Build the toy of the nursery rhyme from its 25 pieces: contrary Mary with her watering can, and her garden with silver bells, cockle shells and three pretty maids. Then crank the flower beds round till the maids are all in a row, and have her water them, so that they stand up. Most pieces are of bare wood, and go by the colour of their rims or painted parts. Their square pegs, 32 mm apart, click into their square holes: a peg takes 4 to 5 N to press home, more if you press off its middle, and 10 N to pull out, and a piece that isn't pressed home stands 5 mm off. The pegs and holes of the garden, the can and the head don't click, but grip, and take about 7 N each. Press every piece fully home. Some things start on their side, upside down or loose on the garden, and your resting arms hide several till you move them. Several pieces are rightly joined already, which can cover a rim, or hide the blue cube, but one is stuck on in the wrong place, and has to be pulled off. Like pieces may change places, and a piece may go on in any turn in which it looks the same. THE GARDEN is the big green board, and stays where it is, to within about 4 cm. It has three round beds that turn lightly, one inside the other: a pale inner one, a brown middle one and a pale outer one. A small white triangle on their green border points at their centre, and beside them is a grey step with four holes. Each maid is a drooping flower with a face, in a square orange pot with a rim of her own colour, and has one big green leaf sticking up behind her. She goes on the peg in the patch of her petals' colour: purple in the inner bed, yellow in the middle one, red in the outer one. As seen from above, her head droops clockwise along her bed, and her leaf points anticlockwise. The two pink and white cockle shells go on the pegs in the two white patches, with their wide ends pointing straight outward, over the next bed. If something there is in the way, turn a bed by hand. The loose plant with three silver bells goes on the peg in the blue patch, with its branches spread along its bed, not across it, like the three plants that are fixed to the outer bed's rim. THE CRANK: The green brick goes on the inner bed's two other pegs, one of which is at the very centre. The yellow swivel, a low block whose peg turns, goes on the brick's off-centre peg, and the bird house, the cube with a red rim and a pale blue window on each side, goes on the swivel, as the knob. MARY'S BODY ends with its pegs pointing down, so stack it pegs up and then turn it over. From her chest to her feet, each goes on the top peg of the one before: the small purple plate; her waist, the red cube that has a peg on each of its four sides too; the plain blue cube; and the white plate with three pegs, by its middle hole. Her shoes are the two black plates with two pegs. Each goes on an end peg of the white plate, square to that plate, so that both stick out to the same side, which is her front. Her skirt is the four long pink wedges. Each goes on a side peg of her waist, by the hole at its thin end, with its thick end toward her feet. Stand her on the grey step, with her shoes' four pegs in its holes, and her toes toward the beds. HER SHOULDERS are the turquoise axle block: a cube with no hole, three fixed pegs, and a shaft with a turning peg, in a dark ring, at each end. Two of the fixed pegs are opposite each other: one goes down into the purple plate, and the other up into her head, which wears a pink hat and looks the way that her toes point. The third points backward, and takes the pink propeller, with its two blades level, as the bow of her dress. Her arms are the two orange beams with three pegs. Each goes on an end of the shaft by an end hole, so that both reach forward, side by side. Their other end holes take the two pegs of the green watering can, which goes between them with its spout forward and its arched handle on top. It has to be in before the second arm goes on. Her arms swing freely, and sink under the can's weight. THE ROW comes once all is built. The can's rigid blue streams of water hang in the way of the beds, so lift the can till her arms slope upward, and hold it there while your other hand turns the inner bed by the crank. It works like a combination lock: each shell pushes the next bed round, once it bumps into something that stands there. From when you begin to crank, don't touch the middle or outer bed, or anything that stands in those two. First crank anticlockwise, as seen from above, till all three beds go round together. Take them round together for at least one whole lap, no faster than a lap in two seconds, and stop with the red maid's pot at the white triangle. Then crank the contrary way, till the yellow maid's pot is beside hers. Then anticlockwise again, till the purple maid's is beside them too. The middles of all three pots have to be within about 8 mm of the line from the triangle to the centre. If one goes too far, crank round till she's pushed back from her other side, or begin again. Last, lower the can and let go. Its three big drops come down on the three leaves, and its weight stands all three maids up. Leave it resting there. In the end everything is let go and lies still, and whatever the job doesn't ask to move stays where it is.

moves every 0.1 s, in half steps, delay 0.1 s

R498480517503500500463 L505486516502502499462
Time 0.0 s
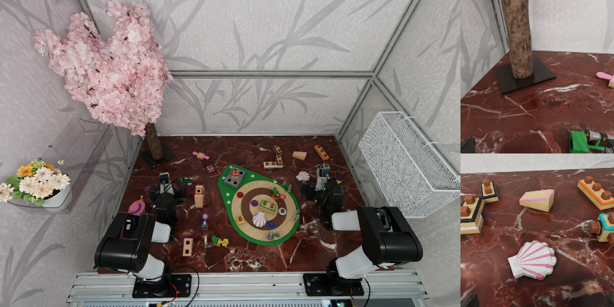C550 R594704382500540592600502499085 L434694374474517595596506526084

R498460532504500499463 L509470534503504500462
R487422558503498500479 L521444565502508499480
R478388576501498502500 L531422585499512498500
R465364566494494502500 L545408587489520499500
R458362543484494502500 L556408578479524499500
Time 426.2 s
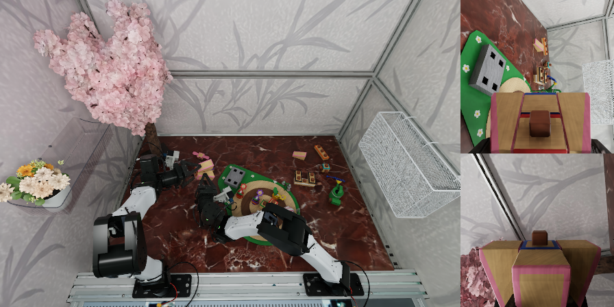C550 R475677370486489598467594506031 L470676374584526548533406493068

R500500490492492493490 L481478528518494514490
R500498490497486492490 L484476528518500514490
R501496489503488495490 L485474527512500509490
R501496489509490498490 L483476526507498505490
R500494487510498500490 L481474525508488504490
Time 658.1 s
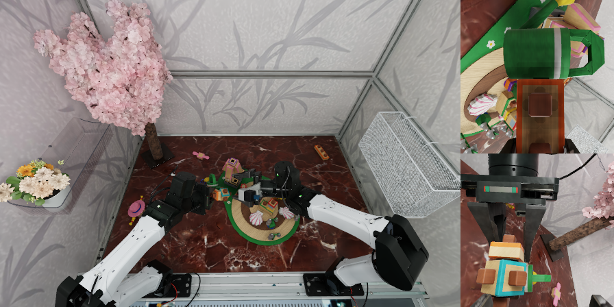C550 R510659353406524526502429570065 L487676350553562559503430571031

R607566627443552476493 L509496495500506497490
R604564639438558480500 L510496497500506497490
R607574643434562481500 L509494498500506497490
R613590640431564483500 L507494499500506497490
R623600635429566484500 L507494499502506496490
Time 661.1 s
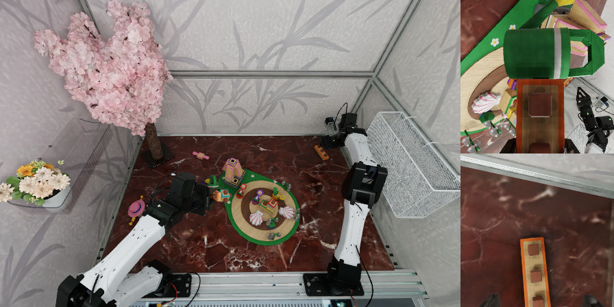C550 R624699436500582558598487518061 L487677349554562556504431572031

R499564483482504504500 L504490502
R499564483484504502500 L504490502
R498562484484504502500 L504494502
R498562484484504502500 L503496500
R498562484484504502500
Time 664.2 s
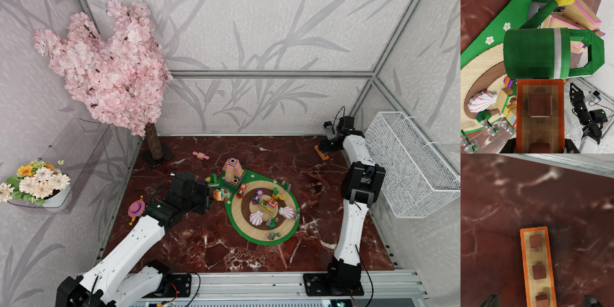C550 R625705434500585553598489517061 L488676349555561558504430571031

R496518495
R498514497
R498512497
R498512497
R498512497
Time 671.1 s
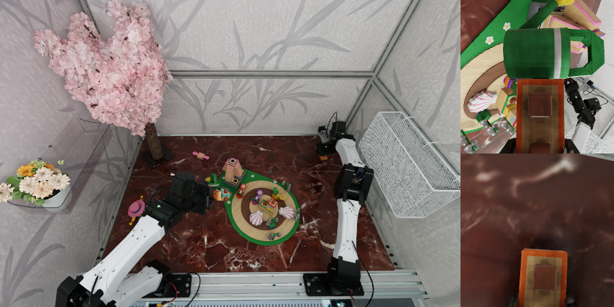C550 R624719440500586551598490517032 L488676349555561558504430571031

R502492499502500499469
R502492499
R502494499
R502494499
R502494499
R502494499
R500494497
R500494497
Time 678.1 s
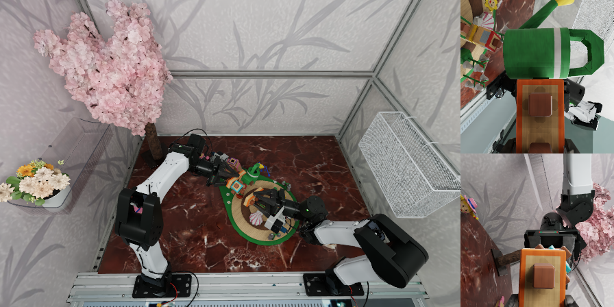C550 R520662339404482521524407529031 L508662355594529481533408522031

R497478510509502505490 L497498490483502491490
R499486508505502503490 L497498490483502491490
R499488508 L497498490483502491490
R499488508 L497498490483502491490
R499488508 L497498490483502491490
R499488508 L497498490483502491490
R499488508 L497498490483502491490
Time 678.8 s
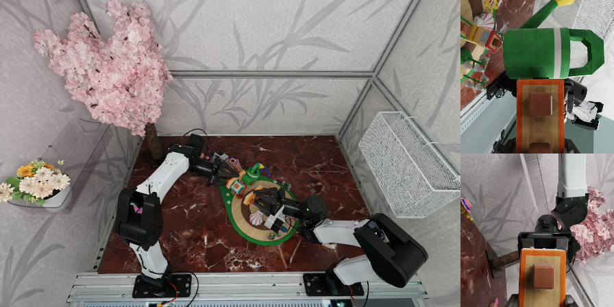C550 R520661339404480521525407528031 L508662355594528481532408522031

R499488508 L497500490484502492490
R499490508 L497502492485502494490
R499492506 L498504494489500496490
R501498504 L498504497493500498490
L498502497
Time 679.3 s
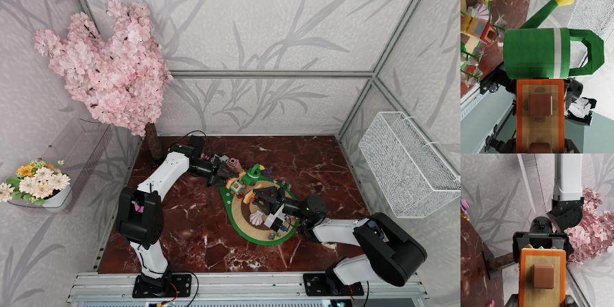C550 R519660339404479520526407526031 L508662354595525479530409527031

L498502497
L498502497
L498502497
L498502497
L498502497
L498502497
L498502497
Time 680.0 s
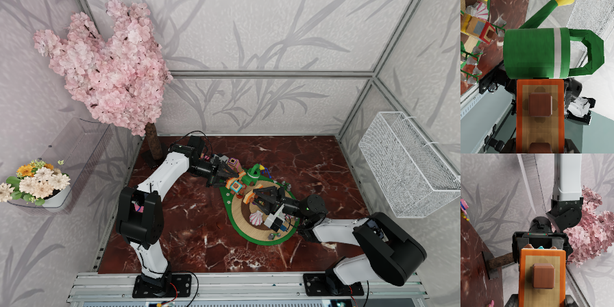C550 R519660340404479520526407526031 L508662354595524479529409528031

L499502496
L500502497
L504500492
L507498487500498500490
L510496484
L512486483
L511478489509498498490
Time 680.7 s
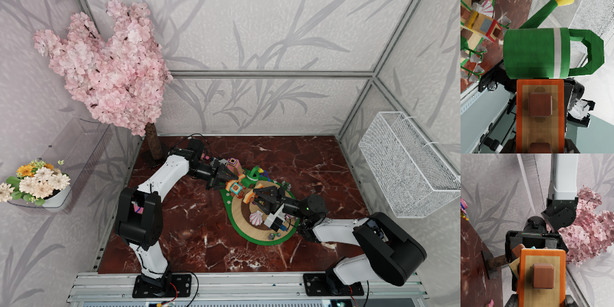C550 R519659340404479520526407526031 L508664353595523480529410532031

L510480490509500498490
L507484492507500499490
L506486495507500499490
L505488493507502499490
L507488492507502499490
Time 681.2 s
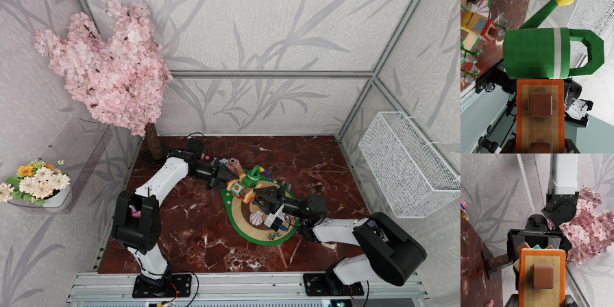C550 R519659340404479521526407526031 L508663353595523480528410532031

L505488491507502499490
L505488491507502499490
L505488491507502499490
L505488491507502499490
L505488491507502499490
L504488492506502501490
L503492495
hold
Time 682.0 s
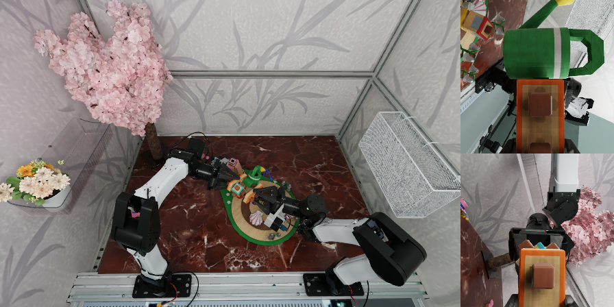C550 R519659340404479521526407526031 L509662352595523480528409530031

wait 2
L503498500
L504498499
L504498499
L504496499
hold
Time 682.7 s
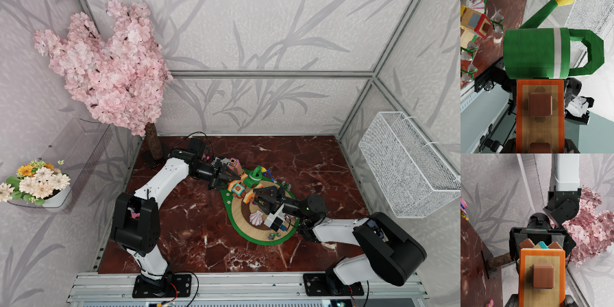C550 R519659340404479521526407526031 L510661351595523479528409530031

hold
L500504503
L500506503
L498506501
L498506501
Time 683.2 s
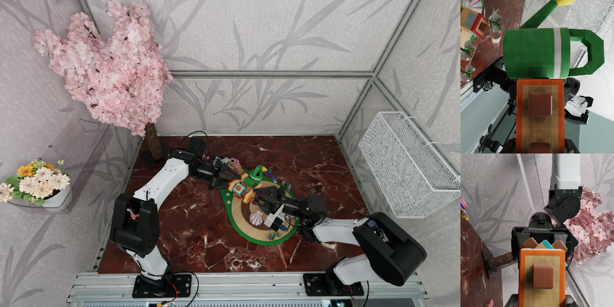C550 R519659340404479521526407526031 L510661351595523479528409529031

L498506501
L498506501
L498506501
L498506501
L500504503
L500504503
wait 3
L502504499503498500490
L503504498
L505502496
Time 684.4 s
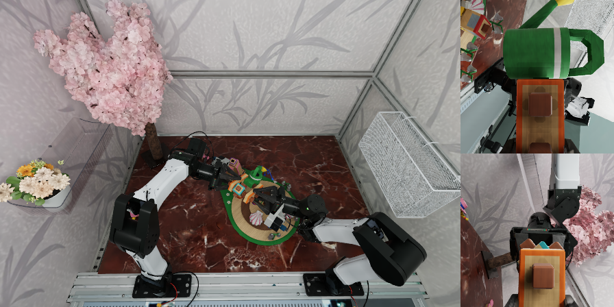C550 R519659340404479521526407526031 L510662351595523480528409529031

L507498499
L504498502
hold
hold
hold
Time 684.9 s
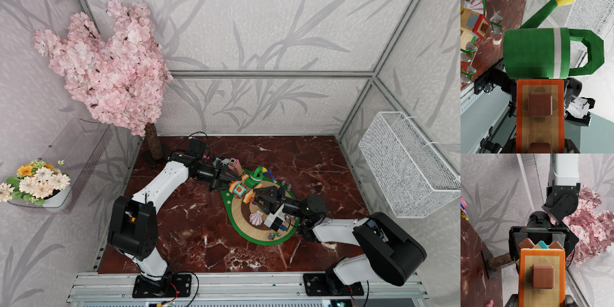C550 R519659340404479521526407526031 L510661351595523481528408529031

L503500500
hold
L504500499
hold
hold
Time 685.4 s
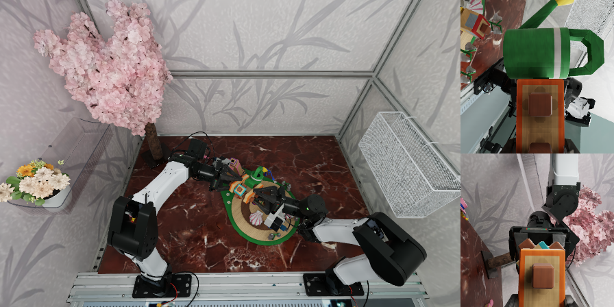C550 R519659340405479521526407526031 L511661350595523481528408529031

hold
hold
hold
R500500510497504500490 L512496480496508498490
R500502520494510499490 L525490460493514495490
R502504532490514500490 L531484443487520490490
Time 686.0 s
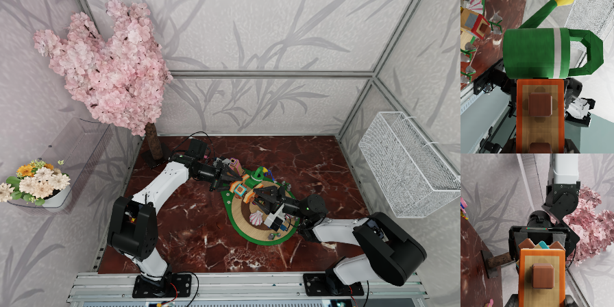C550 R519660340404479521526407526031 L512661350595523480528408528031

R502508544487520500490 L531478430480524488490
R503508556483526495490 L536468410475532487490
R505508568479532493490 L538458396472536487490
R506510569481528495490 L538462406472536487490
R504514573482524499490 L537468415470538485490
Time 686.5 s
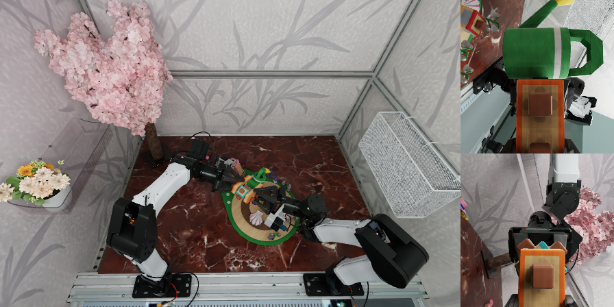C550 R520658339404478520526407525031 L513659349595523479529408526031

R502526574481526502490 L533478416468536482490
R501536573480528503490 L532488414463534478490
R501534563477532500490 L528486399460530478490
R502526557478536497490 L528476389461530477490
R507512558478538494490 L532462388466532483490
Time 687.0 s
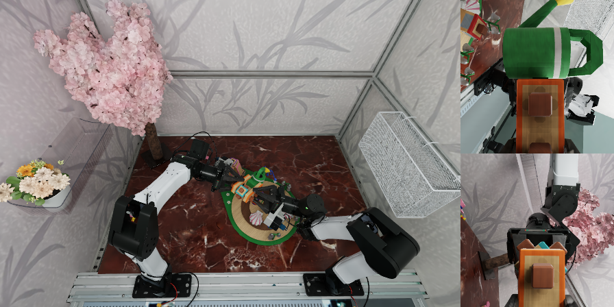C550 R519660339404478518526407524031 L512662348596521481526408528031

R512502567477540493490 L537452398473534488490
R511506560481530495490 L530472438479528493490
R507512545487520500490 L519492472485518497490
R504516535490512500490 L509508493490510500490
R503514520492506499490 L500518510494502502490
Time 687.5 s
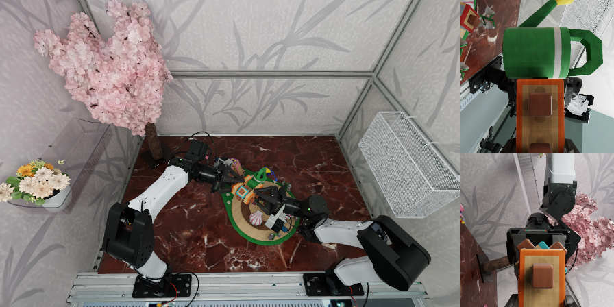C550 R519658339404477519527407523031 L513659348595522480527407526031

R502512516492506499490 L501512504492502503490
R504508515492506499490 L502510503492502503490
R502508516492506499490 L502508503492502503490
R502508516492506499490 L502510503491502502490
R502508516492506499490 L502510503491502502490
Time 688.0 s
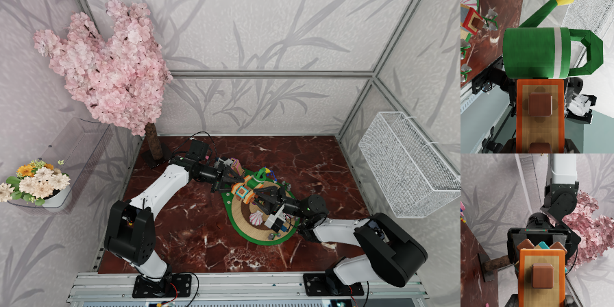C550 R519658339404477519527407524031 L513660348595523480528407526031

R502508516492506499490 L502510503491502502490
R502508516492506499490 L502510503491502502490
R504508515492506499490 L502510503493502501490
R503508513492506499490 L502508503493502501490
R503508513492506499490 L502508503493502501490
R503508513492506499490 L502508503491502502490
R503508513492506499490 L502508503493502501490
R503508513492506499490 L502508503493502501490
R503508513493506501490 L502508503493502501490
R503506513494506499490 L502508503493502501490
R503506513494506499490 L501508502493502501490
R501506512494506499490 L503506500493502501490
R502502509
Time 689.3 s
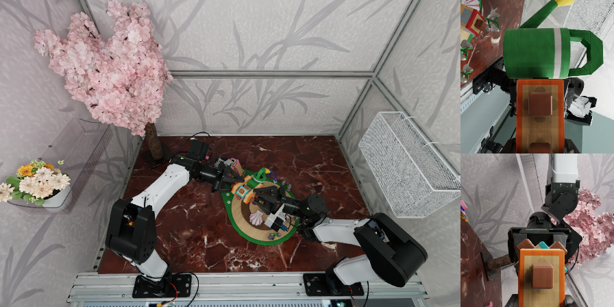C550 R519659339404479520526407526031 L513661349595523480528408528031

R502500509 L502500496
R502500509 L502500496
R501500507 L502500499498502501525
R501500507 L502502499500500500525
R502500506 L482496504500500500522
R499488488510496503490 L463494511
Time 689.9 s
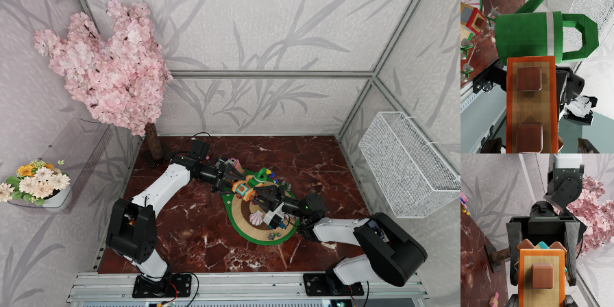C550 R520662343405482527526409531031 L513661348595523479529408527054

R498478478514492505490 L443490514495494504500
R496478475517488505490 L428492518491488507500
R487488477522486498490 L431504509480484516512
R480498480525484490490 L440512501470482523512
R468514485532482480490 L451522495462482530512
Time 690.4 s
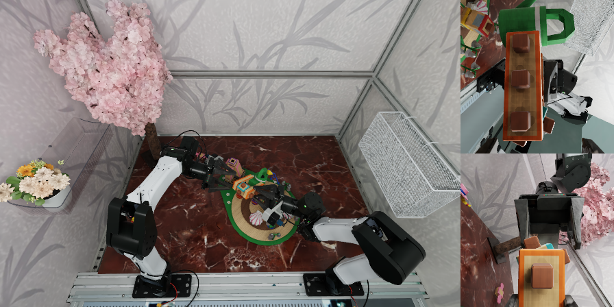C550 R519665346406487530523408532031 L502658351595528485531411534067

R460524488540478474490 L457528493460480536506
R458532485541476471490 L459532494457480539510
R460534478539472472490 L461532492457480542507
R469518471535472480490 L463534491458480541505
R474504467534472488490 L467538490458480541500
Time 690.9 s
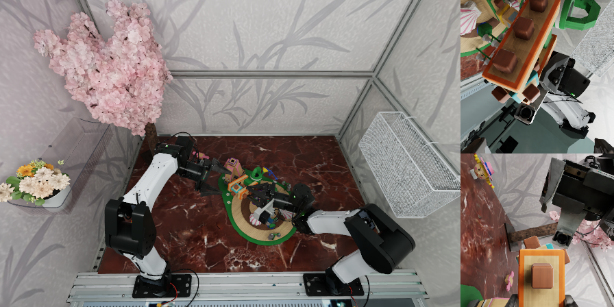C550 R515675351404502528506403525031 L498661350590541486542425551078

R482488464530474497490 L474542490458482538500
R488474461528476503490 L483542491463484534500
R488466461526478507490 L494538492471488528500
R488462461525478509490 L504536492477494523500
R486462460525478509490 L502528493484496515500
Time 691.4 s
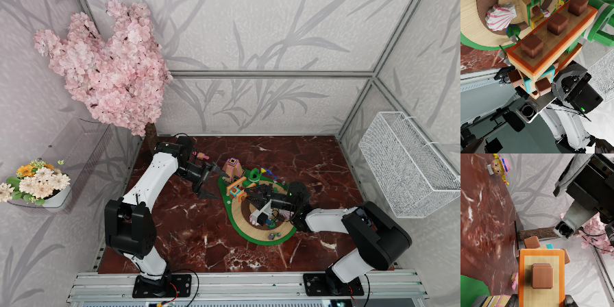C550 R514677351404505526501403523031 L497665347584552483549442565078

R488462461525478509490 L496520498489496511500
R488462461523478510490 L488518501492494509500
R489462463522478508490 L488518501492494509500
R488462461523478510490 L488518501493496508500
R488462461523478510490 L488518501493496508500
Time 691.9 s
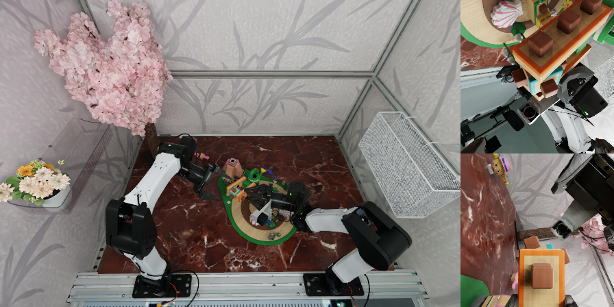C550 R514678351404506526500403523031 L498666347583553483549443566078

R488460461523478510490 L490518500493496508500
R488460461523478510490 L490518500493496508500
R488462461523478510490 L490518500493496508500
R488460461523478510490 L490518500493496508500
R488462461523478510490 L490518500493496508500
R488462461523478510490 L490516500492496506500
R488460461523478510490 L490514500492496506500
R488462461523478510490 L490514500494498505500
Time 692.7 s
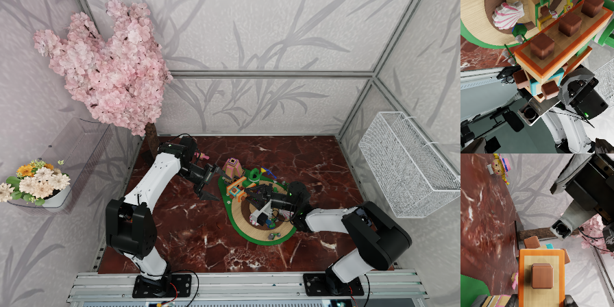C550 R514678351404506526500403523031 L497666347583553483549444567078

R488462461523478510490 L492514499494498505500
R488460461523478510490 L493514501494498505500
R488460461523478510490 L493514501494498505500
R488462461523478510490 L493514501494498505500
R488462461523478510490 L491514502494498505500
R488460461523478510490 L491514502494498505500
R488462461523478510490 L491514502494498505500
R488460461523478510490 L493514501494498505500
R488462461523478510490 L493514501494498505500
R489460463523478510490 L494512499495498504500
R489460463523478510490 L494510499495498504500
R488460461523478510490 L494510499495498504500
R486460460523478510490 L494510499495498504500
R486460460523478510490 L494510499495498504500
R488462461523478510490 L494510499495498504500
R489462463523478510490 L494510499495498504500
R489462463523478510490 L494508499
R488460461523478510490 L496506498
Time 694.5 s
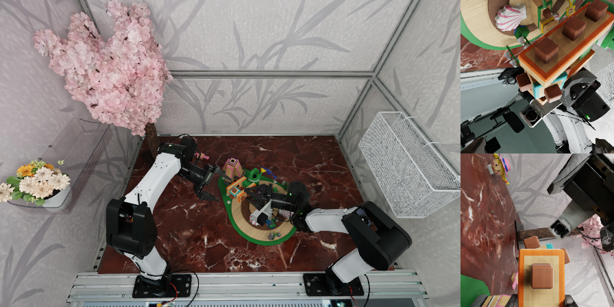C550 R514678351404506526500403523031 L497667347582554483550445567078

R488462461523478510490 L497504500
R488460461523478510490 L497504500
R488462461523478510490 L497504500
R488460461523478510490 L497504500
R488460461523478510490 L497504500
R488462461523478510490
R488462461523478510490
R488462461523478510490
R488460461523478510490
R488460461523478510490
R490462465522480508490
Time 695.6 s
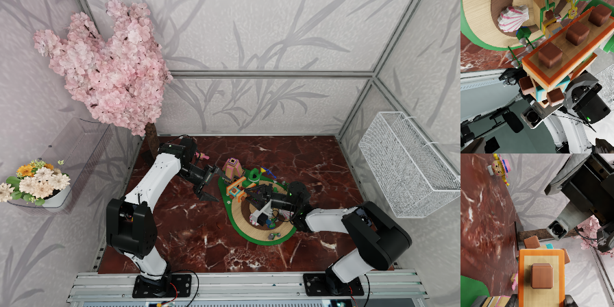C550 R514677350403505525500403522031 L497668347582555483550446568078

R490462467522482508490
R490462467522482508490
R491462469520482510490
R491462469520482510490
R491462469520482510490
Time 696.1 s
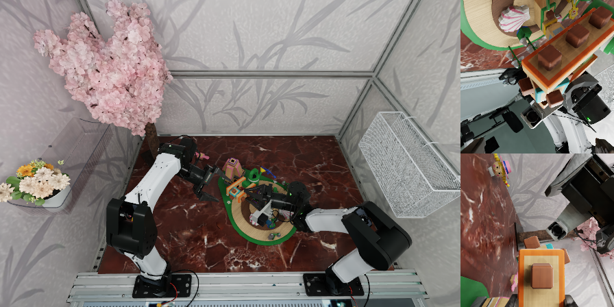C550 R514677350403505524500402521031 L497668347582555483550447568078

R491462469520482510490
R491462469520482510490
R491462469520482510490
R491462469520482510490
R491462469520484510490
R492464473519484508490
R493470478516488508490
R495474481512490506490
R495474484512492506490
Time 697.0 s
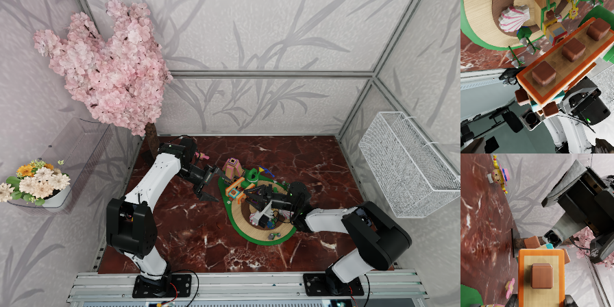C550 R514676348402503521501402518031 L497668347582555483550447568078

R495476484512492506490
R495476484511492507490
R496476485511492507490 L506506508485504510500
R495476484509492505490 L514514514469510519500
R495480484509492505490 L520516520461512525500
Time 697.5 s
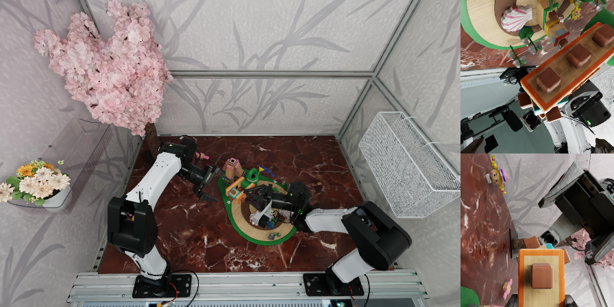C550 R513675348402502521501401517031 L497669349580556479552453572078

R496480485508492504490 L521514511459512529500
R496480485508492504490 L517506492467508523500
R496480485508492504490 L510498487476502519500
R496480485508494504490 L504494482484500512500
R496480485508494504490 L503490485491500507500
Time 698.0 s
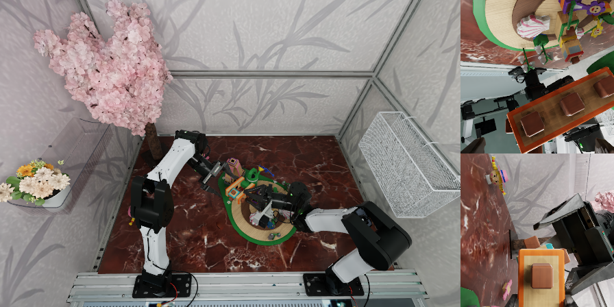C550 R513675348402502520501401516031 L500673353572561466559474577078

R497482487508494504490 L506490488495502504500
R497484490508494504490 L507492489
R497484490507496505490 L505492491
R497484490507496505490 L507492492
R498484491507496505490 L507492492
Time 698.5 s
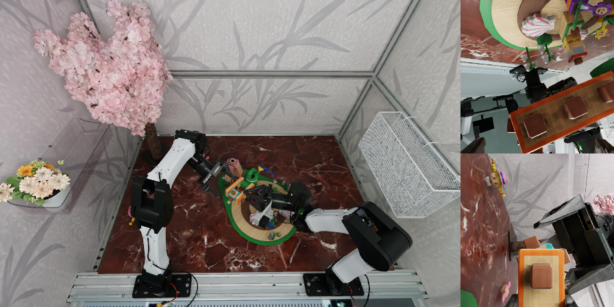C550 R513674347402501519502401515031 L499673353571561465559475577078

R498486491505496503490 L507492492
R498488491505496503490 L507492492
R498488491505496503490 L507492492
R498488491505496503490 L505492491
R498488491505496503490 L503496490
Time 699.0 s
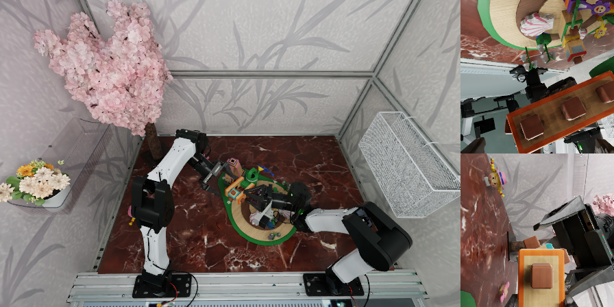C550 R513674347402501519502401515031 L500672353571561465559474576078

R498488491505496503490 L500498490
R498488491505496503490 L498498491
R498490494 L498498491
R499494496 L498498491
R500496497 L498498491
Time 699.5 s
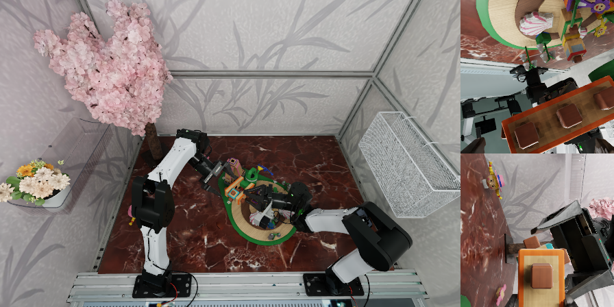C550 R513673346402500517503401513031 L500672353571561465560474576078

L498498491
L498498491
L498498491
L498498491
L497498492
L497498492
L497498492
L497498492
L508498478495500504500
L520500464496502508500
L527504456496502508500
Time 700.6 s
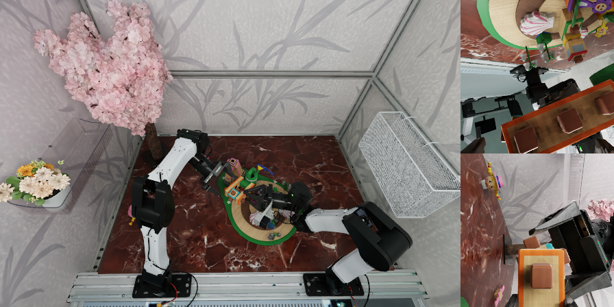C550 R513673346401499516503401513030 L502673351570561463560477576078

L529504459502500506500
R501494504 L524508479508498504500
R501494504 L521512501514496499500
R501496504 L516510520519496495500
R501494504 L511508524521496494500
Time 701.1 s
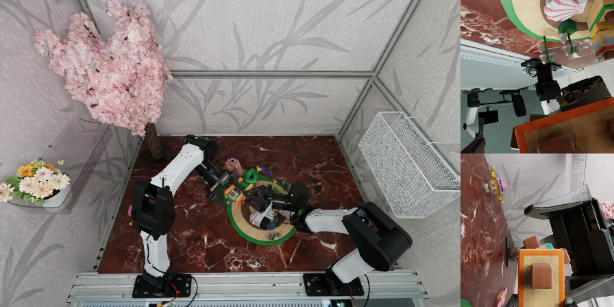C550 R513674345401500515502401514030 L506674342566562458562486577079

R501494504 L510506525519498495500
R501494504 L509506524519498495500
R500492503 L509504524519498495500
R500492503 L509504524519498495500
R501492504 L509504524519498495500
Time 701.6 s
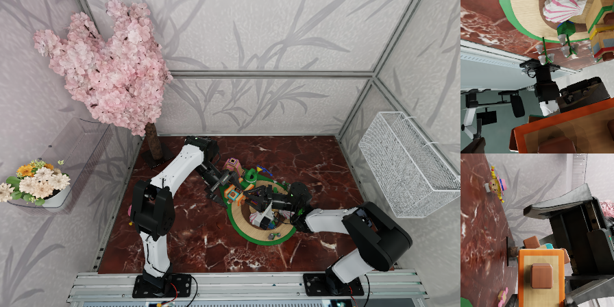C550 R513674345401500516502401515030 L506674342566562458562486577079

R501492504 L509504524521500494500
R501492502 L507504525521500494500
R500492503 L509504524521500494500
R500492503 L509504524521500494500
R500492503 L507504525521500494500
R502492503 L507504525521500494500
R501492502 L507504525521500494500
R500492503 L509504524521500494500
R501492502 L509504524521500494500
R501492502 L507504522519500495500
R501492502 L506504521519500495500
